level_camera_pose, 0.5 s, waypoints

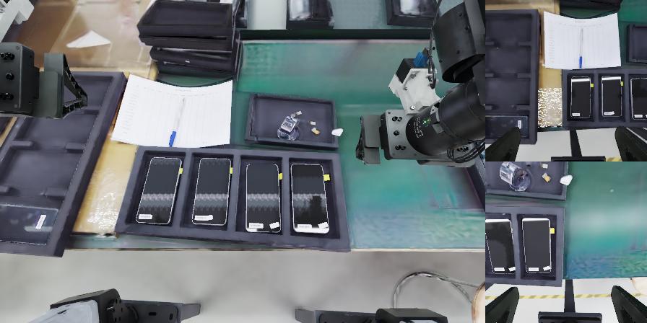R 228 358 204, 0 97 25, 100 1 -3, 92. L -259 252 228, 3 88 47, 100 -1 -5, 92. Camera 572, -1 88 47, 100 2 0
R557589301500597525600501497092 L435563307503588547600499495092

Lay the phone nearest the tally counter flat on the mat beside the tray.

R543617301500600502600500492090
